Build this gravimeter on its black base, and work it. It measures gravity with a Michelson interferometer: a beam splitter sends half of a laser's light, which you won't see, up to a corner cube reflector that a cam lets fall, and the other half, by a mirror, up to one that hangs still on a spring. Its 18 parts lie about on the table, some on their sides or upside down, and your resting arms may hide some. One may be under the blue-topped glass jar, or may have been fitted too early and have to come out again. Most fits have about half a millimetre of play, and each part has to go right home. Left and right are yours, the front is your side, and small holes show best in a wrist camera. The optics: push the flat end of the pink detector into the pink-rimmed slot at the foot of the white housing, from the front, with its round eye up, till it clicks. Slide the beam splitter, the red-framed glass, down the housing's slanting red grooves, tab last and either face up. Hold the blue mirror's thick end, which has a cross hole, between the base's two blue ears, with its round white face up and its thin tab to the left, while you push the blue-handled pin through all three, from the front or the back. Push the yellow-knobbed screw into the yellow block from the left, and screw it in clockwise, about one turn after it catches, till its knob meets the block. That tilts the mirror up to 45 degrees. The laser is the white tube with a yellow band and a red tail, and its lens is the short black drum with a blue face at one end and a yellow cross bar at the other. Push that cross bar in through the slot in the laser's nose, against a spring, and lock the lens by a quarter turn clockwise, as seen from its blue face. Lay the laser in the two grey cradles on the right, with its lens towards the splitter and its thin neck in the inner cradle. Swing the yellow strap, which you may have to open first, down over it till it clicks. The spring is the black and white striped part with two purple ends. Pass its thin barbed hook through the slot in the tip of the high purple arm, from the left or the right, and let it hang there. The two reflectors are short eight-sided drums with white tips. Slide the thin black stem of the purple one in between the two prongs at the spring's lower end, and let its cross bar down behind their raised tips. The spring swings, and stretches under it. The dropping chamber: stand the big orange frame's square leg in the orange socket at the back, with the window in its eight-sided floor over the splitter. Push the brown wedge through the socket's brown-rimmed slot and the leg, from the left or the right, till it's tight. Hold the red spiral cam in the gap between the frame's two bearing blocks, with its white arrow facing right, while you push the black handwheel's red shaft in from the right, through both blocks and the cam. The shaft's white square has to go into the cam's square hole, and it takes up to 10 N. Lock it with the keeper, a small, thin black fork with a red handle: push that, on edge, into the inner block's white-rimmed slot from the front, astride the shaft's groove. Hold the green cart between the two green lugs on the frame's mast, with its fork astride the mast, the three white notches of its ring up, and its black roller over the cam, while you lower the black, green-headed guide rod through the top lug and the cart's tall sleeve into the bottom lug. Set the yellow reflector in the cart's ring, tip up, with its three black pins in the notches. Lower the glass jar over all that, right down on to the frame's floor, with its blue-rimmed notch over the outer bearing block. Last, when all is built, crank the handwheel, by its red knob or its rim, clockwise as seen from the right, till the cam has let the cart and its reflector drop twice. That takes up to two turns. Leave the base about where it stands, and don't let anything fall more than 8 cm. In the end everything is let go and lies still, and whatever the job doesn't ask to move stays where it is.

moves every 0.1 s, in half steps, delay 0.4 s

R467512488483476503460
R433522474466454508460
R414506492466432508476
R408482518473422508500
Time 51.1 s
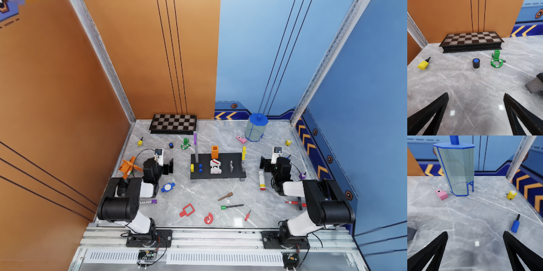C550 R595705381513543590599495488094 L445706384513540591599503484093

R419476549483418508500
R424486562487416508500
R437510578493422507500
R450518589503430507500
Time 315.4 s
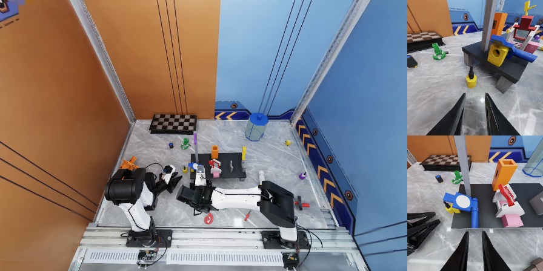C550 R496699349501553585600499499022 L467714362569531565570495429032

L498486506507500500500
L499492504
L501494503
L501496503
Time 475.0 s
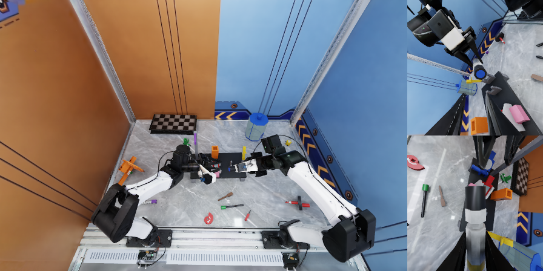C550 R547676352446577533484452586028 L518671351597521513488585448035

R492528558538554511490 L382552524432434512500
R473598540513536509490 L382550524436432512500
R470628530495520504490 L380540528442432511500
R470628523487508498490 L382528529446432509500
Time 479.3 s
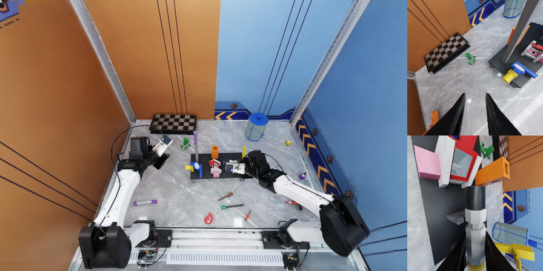C550 R545695367465564568509430571028 L455674370538566565573521435035

R497478501
R499482502
R499488502
R501496503
hold
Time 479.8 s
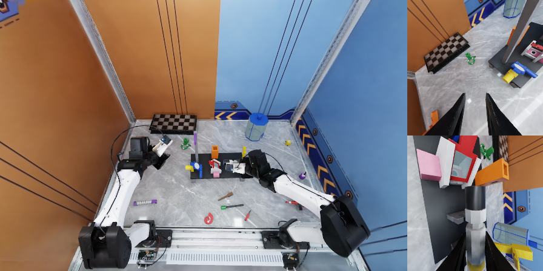C550 R545694367464565567509431571028 L455674370538566565573521435035

hold
hold
hold
R501506503
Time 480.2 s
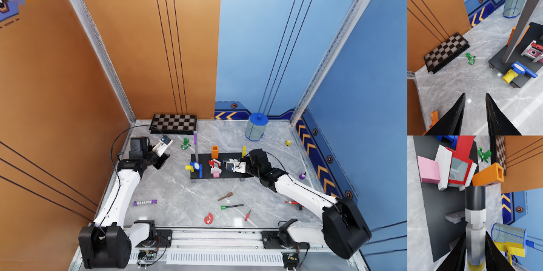C550 R545692367463563568510430571028 L455674370538566565573521435035

R502510504
R502510504
R501510503
R499510502
R499510502
R500512500
R501514498
R502514497
R503514495
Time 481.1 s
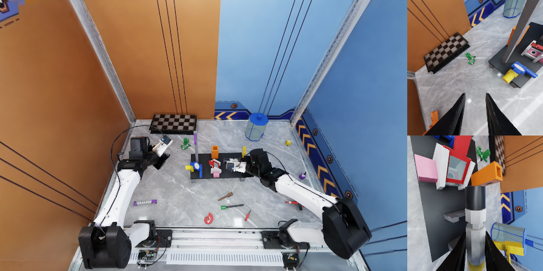C550 R545692368463563568510430570028 L455674370538566565573521435035

R502510497
R501504498
hold
hold
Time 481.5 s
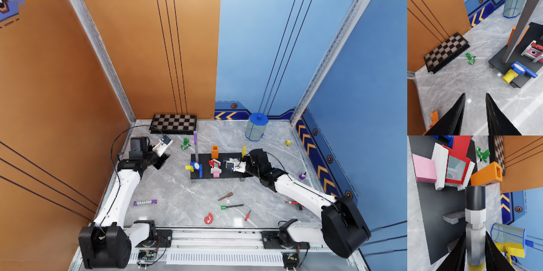C550 R545693368463563568510429570028 L455674370538566565573521435035

hold
R497504498
R493510496
R493510496
R495514497
R496512499
R496512499
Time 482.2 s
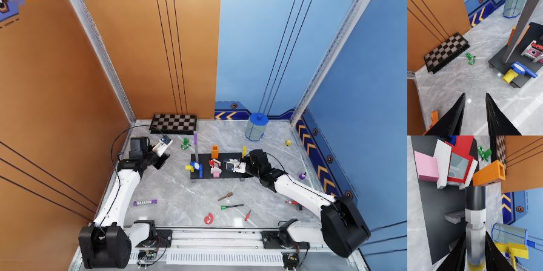C550 R545694368463563568510430571028 L455674370538566565573521435035

R500500500
R500500500
R500494500
R498494499
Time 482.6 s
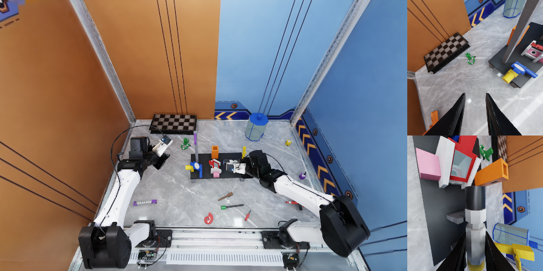C550 R545695367463563568509430571028 L455674370538566565573521435035

R498486499
R498478499
R497470501
R497462501
R497462501
R497464501
R497470501
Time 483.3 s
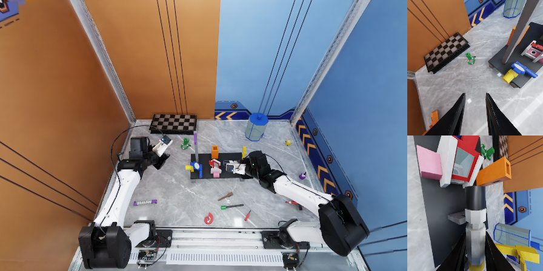C550 R545696367463564567509430571028 L455674370538566565573521435035

R497472501
R496470502
R496470502
R496474502
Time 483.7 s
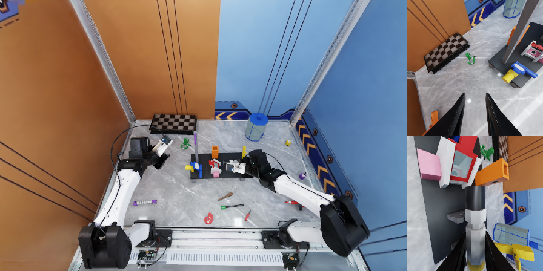C550 R545695367463565567509431572028 L455674370538566565573521435035

R497484501
hold
hold
hold
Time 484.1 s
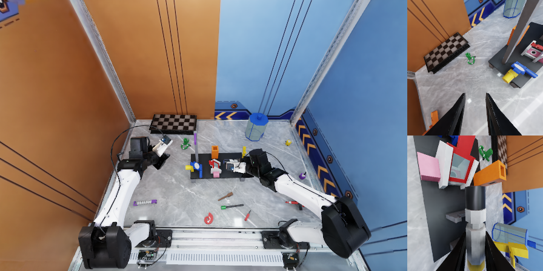C550 R545693367463564567509430571028 L455674370538566565573521435035

hold
hold
hold
R501504503
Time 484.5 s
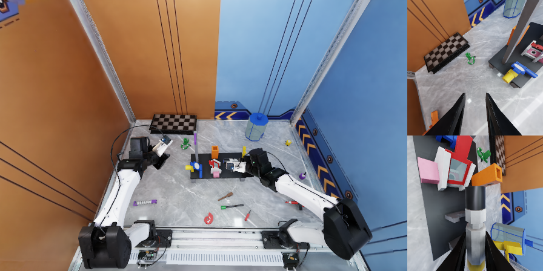C550 R545692367463564568510430571028 L455674370538566565573521435035

R502510504
R502510504
R501510503
R501510503
R501510503
R501512503
R501512503
R502512501
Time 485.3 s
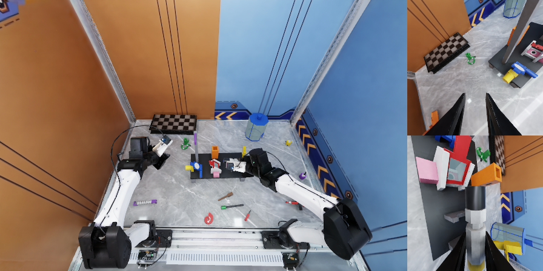C550 R545691367463563568510430571028 L455674370538566565573521435035

R503514499
R504514498
R502514497
R501510496
R499504497
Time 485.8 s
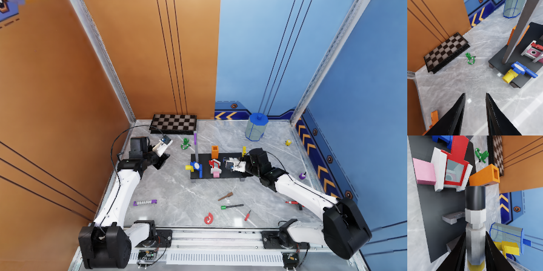C550 R544691368463562569511429570028 L455674370538566565573521435035

hold
hold
hold
R497502498
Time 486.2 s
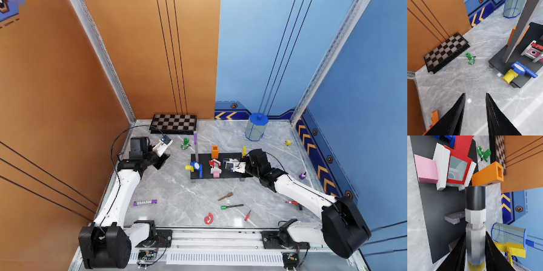C550 R544693367463563568510430571028 L455674370538566565573521435035

R496506495
R498506496
R499506497
hold
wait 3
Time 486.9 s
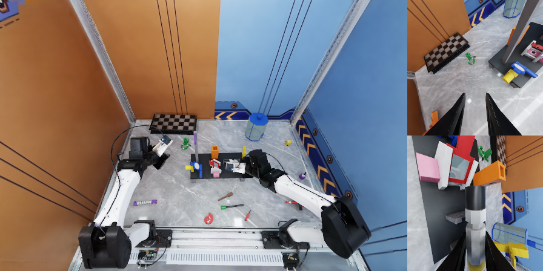C550 R545694367463564568510430571028 L455674370538566565573521435035

hold
R500506500
R499510502501500498490
R499514502
R499516502
R499512502
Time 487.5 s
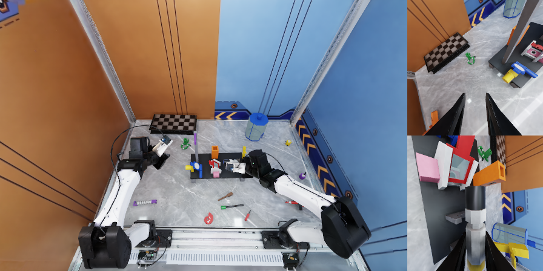C550 R545694367463563568510430571028 L455674370538566565573521435035

R499510502
R499506502
hold
R497502501
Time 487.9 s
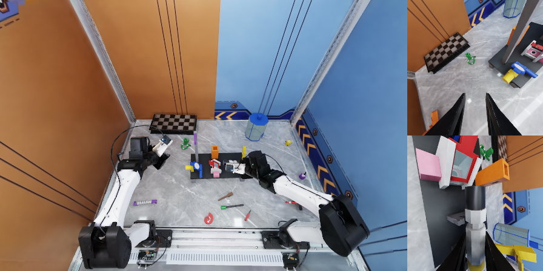C550 R545696367463563568510430571028 L455674370538566565573521435035

R493502500
R490502501
R492500502
R492498502499500497490
